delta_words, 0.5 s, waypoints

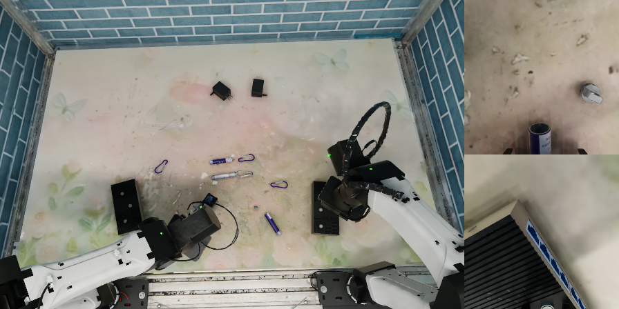R 244 788 150, -1 100 0, 83 0 -55, 20. L -106 814 85, 14 97 21, 83 0 -56, 39. Camera 828, -1 94 34, 100 2 0

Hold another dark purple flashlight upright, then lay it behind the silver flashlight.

R up 2 ccw 1 close 20 L up 2 tipaway 0 close 39
